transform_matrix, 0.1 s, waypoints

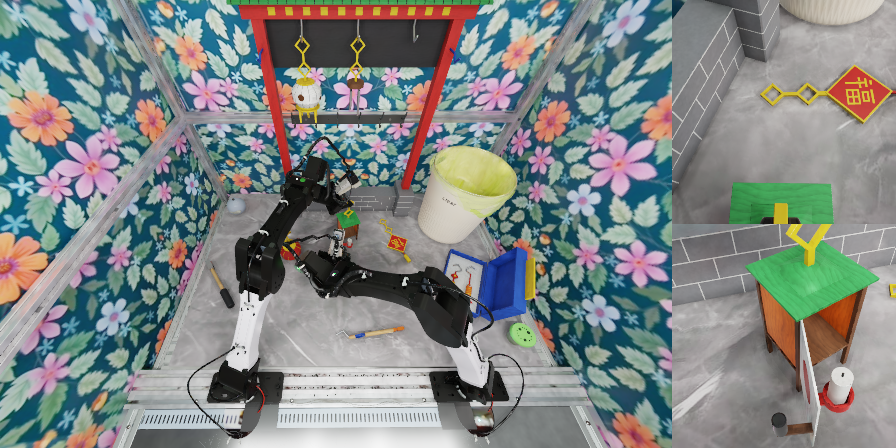R 383 50 121, 89 -20 -41, -23 -97 -3, 0. L 519 11 201, 27 -74 -61, -94 -33 -1, 5. Camera -46 62 799, 62 0 -78, 0 -100 0
right matrix: 0.392 -0.230 0.891 0.383 -0.119 -0.973 -0.199 0.050 0.912 -0.028 -0.409 0.121; gripper: 0.000
left matrix: 0.191 -0.944 0.270 0.519 -0.582 -0.331 -0.743 0.011 0.790 -0.015 -0.612 0.201; gripper: 0.005

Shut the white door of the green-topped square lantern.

right matrix: 0.327 -0.349 0.878 0.395 -0.138 -0.937 -0.321 0.071 0.935 -0.016 -0.355 0.120; gripper: 0.001
left matrix: 0.210 -0.941 0.265 0.518 -0.594 -0.338 -0.730 0.012 0.777 -0.004 -0.630 0.199; gripper: 0.000
